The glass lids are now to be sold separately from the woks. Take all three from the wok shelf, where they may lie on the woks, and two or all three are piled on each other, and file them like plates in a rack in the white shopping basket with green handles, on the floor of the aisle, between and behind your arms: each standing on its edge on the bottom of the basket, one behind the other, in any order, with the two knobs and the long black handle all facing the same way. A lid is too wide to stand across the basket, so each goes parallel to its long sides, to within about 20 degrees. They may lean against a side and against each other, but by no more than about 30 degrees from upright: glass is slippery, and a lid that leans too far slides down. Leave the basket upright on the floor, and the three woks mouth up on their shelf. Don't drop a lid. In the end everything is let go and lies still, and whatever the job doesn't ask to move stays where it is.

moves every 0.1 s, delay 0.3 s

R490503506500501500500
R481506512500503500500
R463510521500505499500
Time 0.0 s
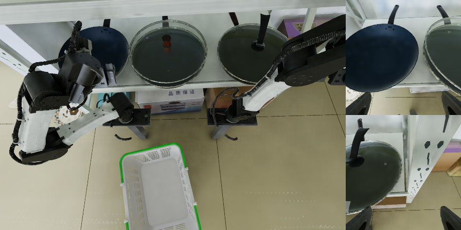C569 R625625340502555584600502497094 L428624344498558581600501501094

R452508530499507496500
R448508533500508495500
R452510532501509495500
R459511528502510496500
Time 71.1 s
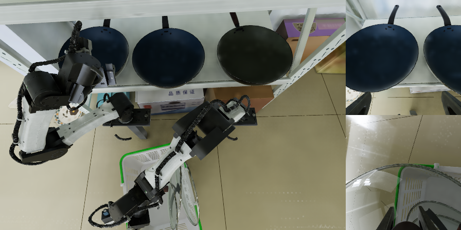C569 R454676212480570431472563572032 L428624344498558581600501501094

R560479525481477463490
R558484513484481468490
R554486503486484471490
R549488497487487474490
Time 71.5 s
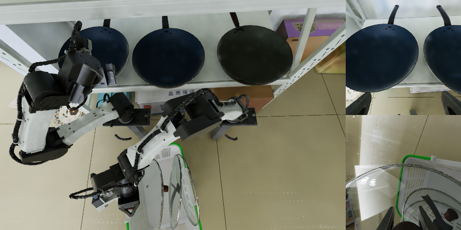C569 R453671224500565424472573562032 L428624344498558581600501501094

R546488494487489475490
R544490495487490475490
R543490495488491475490
R542491496489491476490
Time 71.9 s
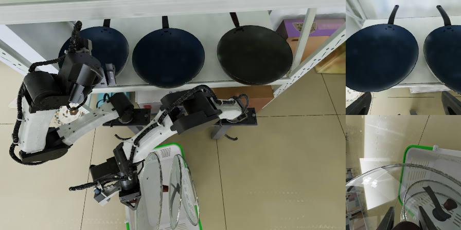C569 R455670227507563423472575560032 L428624344498558581600501501094

R538492496490492477490
R534492496490493479490
R529492496491494482490
R524489496491495485490
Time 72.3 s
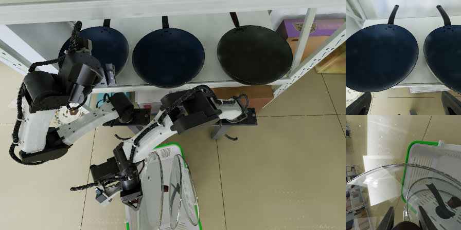C569 R458670226512561422474578557032 L428624344498558581600501501094

R520487495492496488490
R515487495492497491490
R511489496493498493490
R508490496494498495490
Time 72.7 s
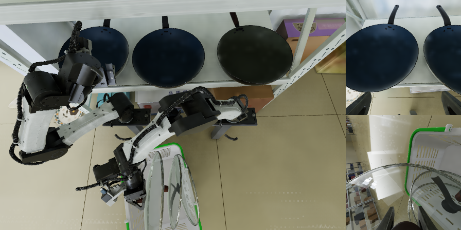C569 R463671226520558421480581555032 L428624344498558581600501501094

R506493498496499497490
R504496499498499498490
R502498500
hold
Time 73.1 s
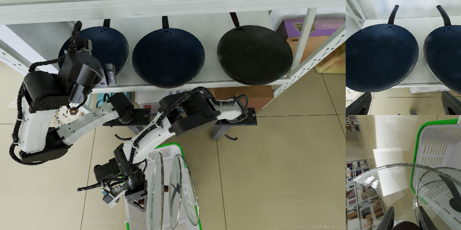C569 R465668225524553418483585550032 L428624344498558581600501501094

hold
hold
hold
R498509501501497499490
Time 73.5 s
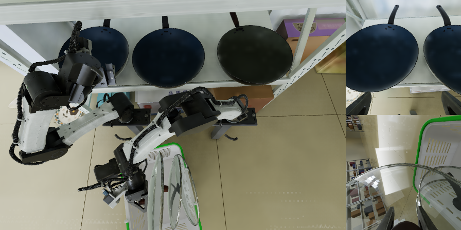C569 R466668225525551418484586549032 L428624344498558581600501501094

R496519503501494498490
R496537502501494498490
R499554504501496498490
R505567507502498497490
R504572506
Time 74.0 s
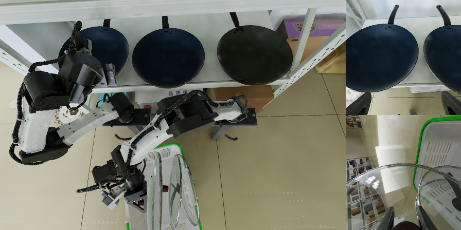C569 R464669224528551418483586548032 L428624344498558581600501501094

R507573506
R511574506
R513573507
R511572507
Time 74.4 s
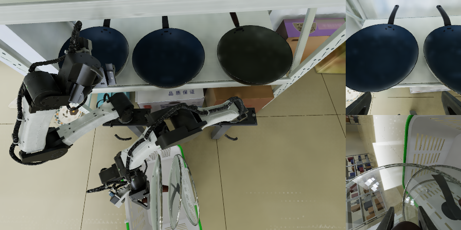C569 R465687224532551420484586549032 L428624344498558581600501501094

R508566505
R506560505
R504550503
R499541501
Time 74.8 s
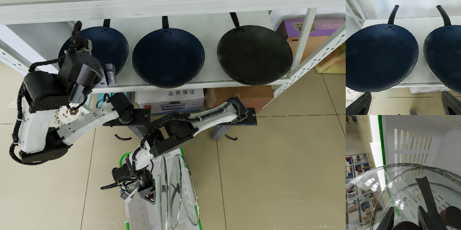C569 R468708226532551420484586548032 L428624344498558581600501501094

R496531500
R497528500
R500525501
R502523502
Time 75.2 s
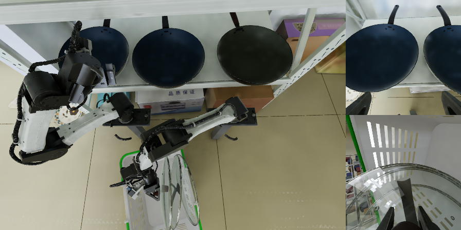C569 R470724227532551420484586548032 L428624344498558581600501501094

R504520503
R504517503
R503513503
R502511503
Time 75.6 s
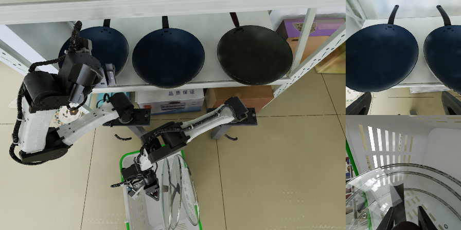C569 R469728226531551420482586548032 L428624344498558581600501501094

R502510503
R503510503
R503509503
R503509503
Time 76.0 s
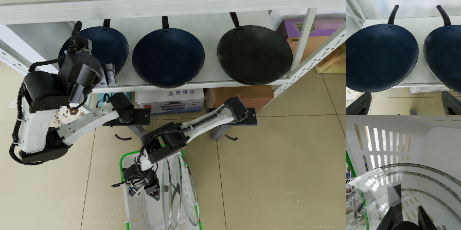C569 R469730226531551420482586548032 L428624344498558581600501501094

R503508503
R502506503
R501504502
R501503502
R501503502501501499540
R501503502501501499540
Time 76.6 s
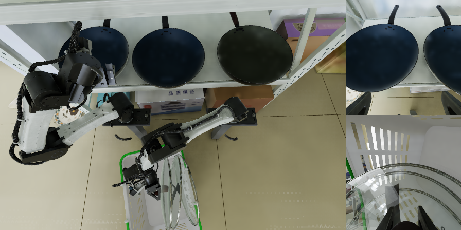C569 R470731227531551420483586548032 L428624344498558581600501501094

R501505502502500500540
R500512506506500503522
R500514507507500503516
R500515507508501503506
R501515507507500503500
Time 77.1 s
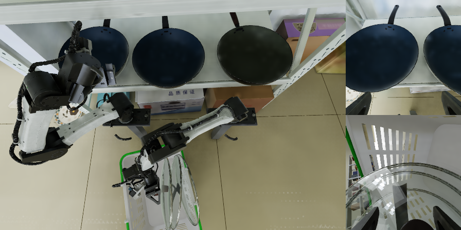C569 R470728225533545417486589542079 L428624344498558581600501501094

R501513506507500503500
R501511506505500502500
R501508504504500501500
R501505502502500501500
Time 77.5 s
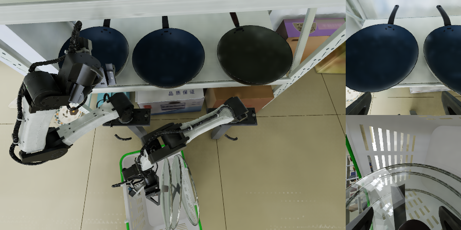C569 R470729225532547418485588544090 L428624344498558581600501501094

R501499506504501500500
R499494512506501500500
R497485522511503499500
R493472530514503500500
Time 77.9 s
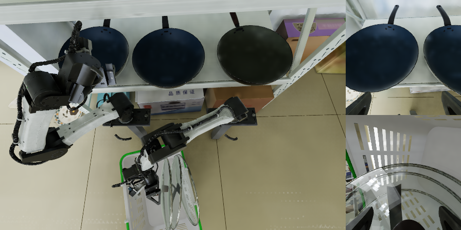C569 R469731226531550419482587547090 L428624344498558581600501501094

R487450540519504501500
R482432545522504502500
R481416537516502503500
R484408528510501502500
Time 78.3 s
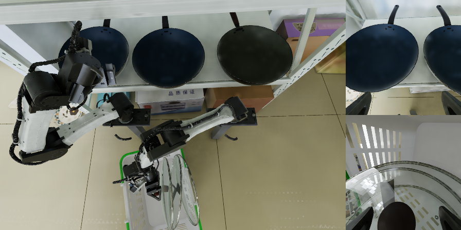C569 R470730233530559425484581557090 L428624344498558581600501501094

R495413521505500498500
R505422519502499495500
R509435516500499493500
R506440513499500495500
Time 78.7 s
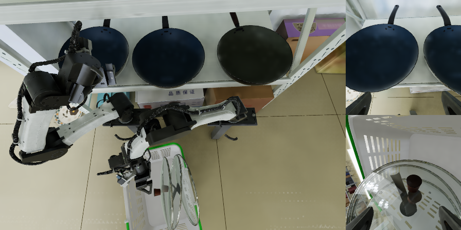C569 R460703243523571433481571568090 L428624344498558581600501501094

R502453508498500497500
R501463503
R499472500
R500476499
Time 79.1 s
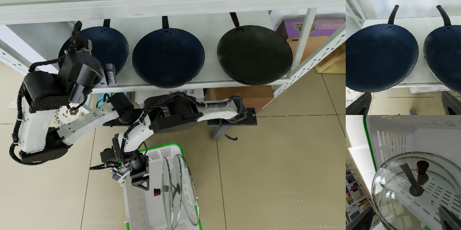C569 R462692247527571435485570570090 L428624344498558581600501501094

R498476499
R497476498497501501500
R496478498497501502500
R496483498497501502500
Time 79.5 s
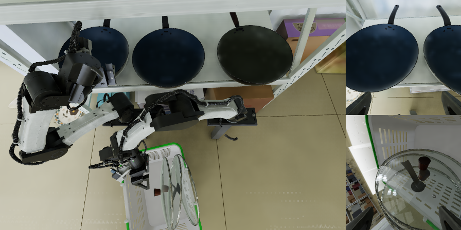C569 R463690248529570435486570570090 L428624344498558581600501501094

R498490498
R500498499
R501502499
R501503500
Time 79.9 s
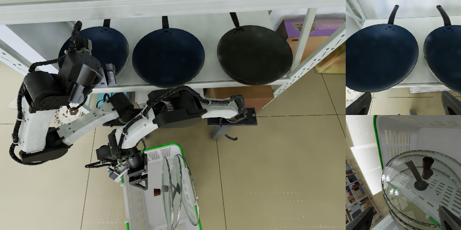C569 R462684247527570434484571569090 L428624344498558581600501501094

R501503500
R501503500
R500503500
R501503500
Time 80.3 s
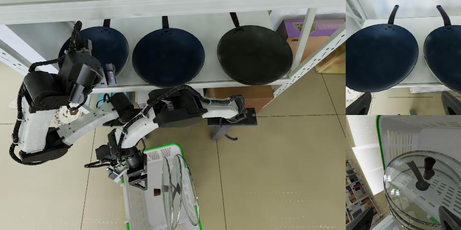C569 R462683247527569433485572568090 L428624344498558581600501501094

R500503500
R500503500
R500503500
R500503500
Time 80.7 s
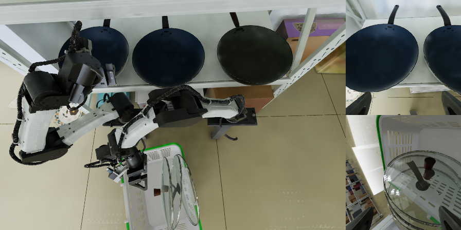C569 R462683247527569433485572568090 L428624344498558581600501501094

R500503500
R500503500
R500503500
R500503500
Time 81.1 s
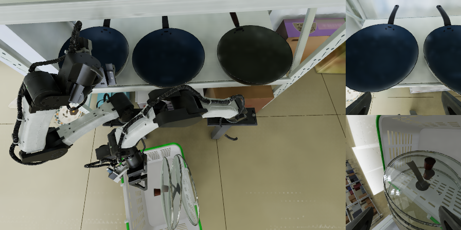C569 R462683247527569433485572568090 L428624344498558581600501501094

R500503500
R500503500
R500502500
R500502500
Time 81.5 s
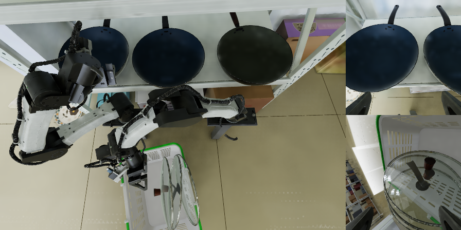C569 R462683247527569433485572568090 L428624344498558581600501501094

R500502500
R500502500
R500502500
R500502500
R500502500
R500502500
R500502500
done
